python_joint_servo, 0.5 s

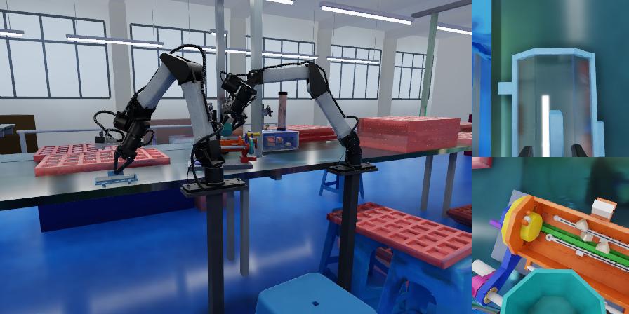R joints 59 124 119 -55 11 55, 303 133 180, 42 32 -85, 10 -94 -31, 56. L joints 37 104 62 -33 -27 -48, 244 592 46, -10 50 -86, 99 0 -11, 25. Camera -882 649 288, 89 -42 -18, -43 -90 0
right.servo_j([1.036, 2.159, 2.072, -0.959, 0.196, 0.953])
right.gripper.move(0.056)
left.servo_j([0.645, 1.821, 1.085, -0.576, -0.477, -0.832])
left.gripper.move(0.025)

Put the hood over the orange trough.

right.servo_j([1.036, 2.164, 2.088, -0.977, 0.191, 0.956])
right.gripper.move(0.050)
left.servo_j([0.645, 1.822, 1.086, -0.577, -0.477, -0.831])
left.gripper.move(0.000)
